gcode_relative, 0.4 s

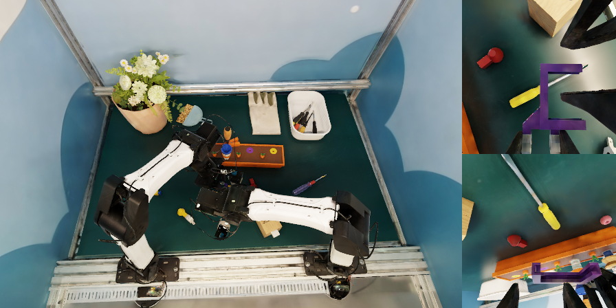R 198 14 135, 51 -6 -86, 40 90 17, 41. L 249 62 130, -18 -42 -89, -92 39 0, 30. Camera -88 44 935, 49 -2 -87, -3 -100 1

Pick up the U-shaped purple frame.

T1 G91 G1 X3.5 Y-0.3 Z-4.8 A0.0 B0.0 C0.0 S40.2
T2 G91 G1 X0.3 Y-0.2 Z0.0 A-0.1 B-0.1 C0.0 S0.0
